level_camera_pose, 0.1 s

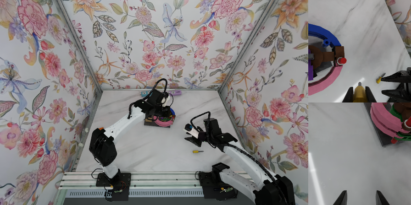R 213 762 348, -63 69 35, 41 -8 91, 35. L 98 659 450, 65 71 28, 74 -50 -45, 13. Camera 892, 0 77 63, 100 0 0
R553691337437569535541492591035 L524665362565571528574450455013

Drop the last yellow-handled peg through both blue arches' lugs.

R556695334450582527535490593036 L515667368549581533583469453000
